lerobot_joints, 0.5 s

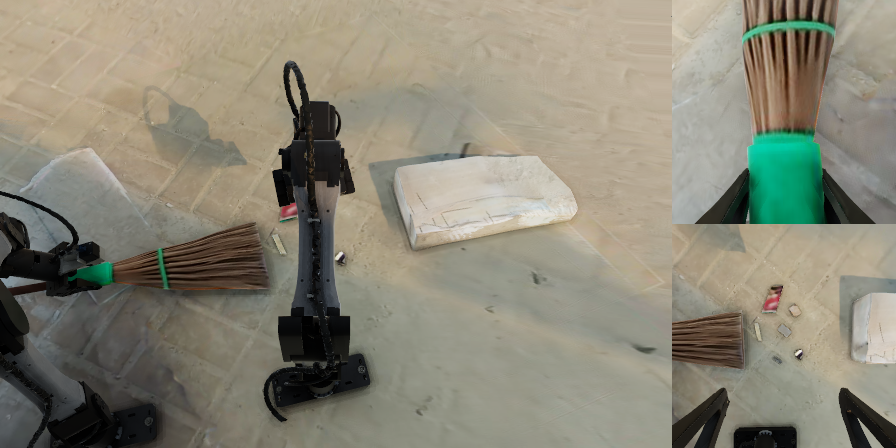R joints -13 78 99 -84 -5 -12, 279 -271 308, 46 -2 -89, -1 -100 2, 93. L joints 17 107 73 -62 36 112, 323 217 78, 8 -58 -81, -99 1 -10, 52. Camera -259 -182 1061, 51 -13 -85, -24 -97 1
{"right_j1.pos": -13.5, "right_j2.pos": 77.9, "right_j3.pos": 98.5, "right_j4.pos": -83.6, "right_j5.pos": -5.0, "right_j6.pos": -12.0, "right_grip.pos": 100, "left_j1.pos": 17.1, "left_j2.pos": 107.3, "left_j3.pos": 72.5, "left_j4.pos": -62.4, "left_j5.pos": 35.6, "left_j6.pos": 111.6, "left_grip.pos": 56}

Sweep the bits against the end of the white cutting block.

{"right_j1.pos": -13.5, "right_j2.pos": 77.9, "right_j3.pos": 98.5, "right_j4.pos": -83.6, "right_j5.pos": -5.0, "right_j6.pos": -12.0, "right_grip.pos": 100, "left_j1.pos": 17.2, "left_j2.pos": 106.7, "left_j3.pos": 72.9, "left_j4.pos": -64.5, "left_j5.pos": 36.9, "left_j6.pos": 112.3, "left_grip.pos": 50}
